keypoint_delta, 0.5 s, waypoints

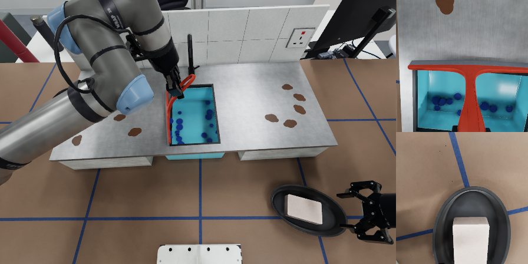R 406 574 59, -35 93 9, -27 0 -96, 80. L -60 439 392, 23 97 1, -11 2 99, 35. Camera 700, -1 87 49, 100 1 0

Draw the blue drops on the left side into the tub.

R505503498503500504502502495 L524492504503499465495500534
